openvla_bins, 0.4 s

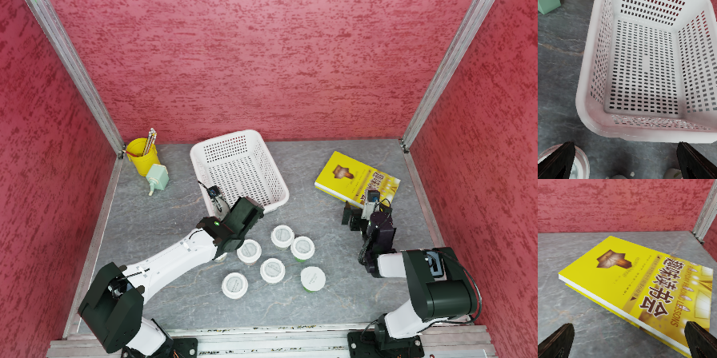R 301 82 1041, 3 -60 80, 100 1 -3, 93. L -112 108 946, -15 -17 97, 89 -45 6, 87. Camera 1001, 1 -57 -82

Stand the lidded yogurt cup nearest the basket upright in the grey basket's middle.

128 128 128 128 128 128 254 163 132 131 111 131 111 235
